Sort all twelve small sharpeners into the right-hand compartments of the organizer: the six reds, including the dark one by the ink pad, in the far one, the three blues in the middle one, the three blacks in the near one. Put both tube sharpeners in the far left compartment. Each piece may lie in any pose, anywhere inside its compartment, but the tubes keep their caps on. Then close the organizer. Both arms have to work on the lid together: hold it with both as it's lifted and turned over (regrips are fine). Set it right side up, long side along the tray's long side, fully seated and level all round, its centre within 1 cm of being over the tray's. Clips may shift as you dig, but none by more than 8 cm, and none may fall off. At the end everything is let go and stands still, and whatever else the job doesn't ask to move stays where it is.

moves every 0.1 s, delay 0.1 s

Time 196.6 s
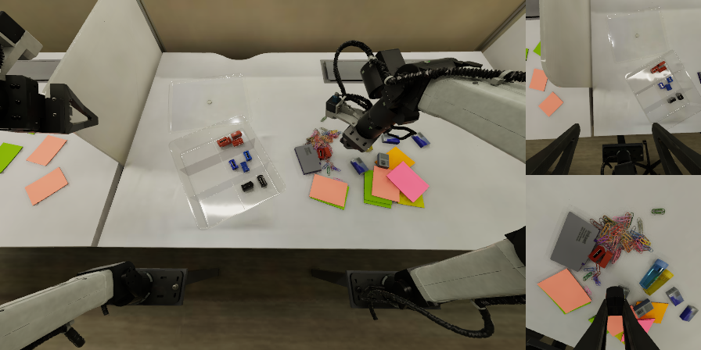C565 R554619327495599516572492569018 L415570304504588546600498494094

R502495489
R502495490
R502495490
R502495490
R502495490
R502495490
R502495490
R502494491
R501493495
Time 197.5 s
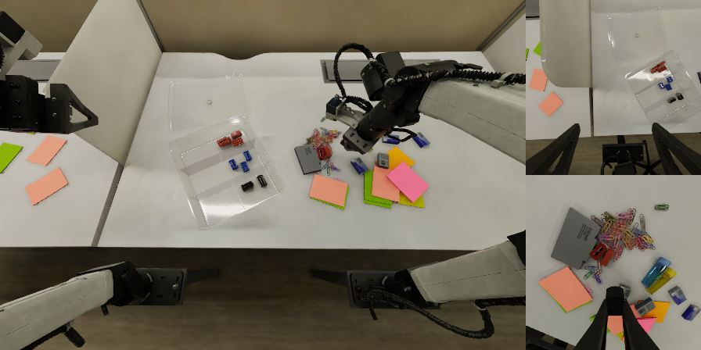C565 R555619325496599515572492569018 L415570304504588546600498494094

R501495497
R501498498
R501499499
R501499499
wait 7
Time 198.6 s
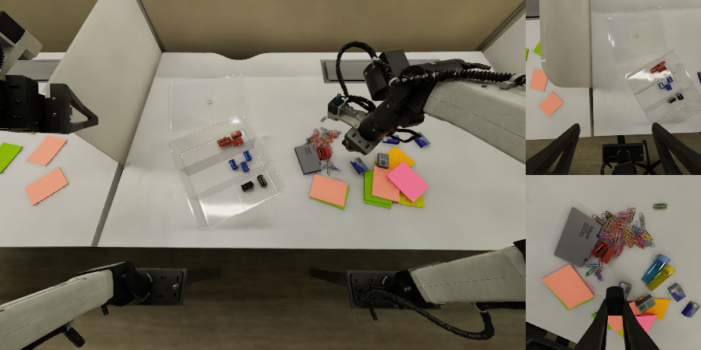C565 R555618324496599516572492568018 L415570304504588546600498494094

R490496495500501501490
R480492491500503501490
R467491486499504502490
R459490484498505503490
R461491485498507503490
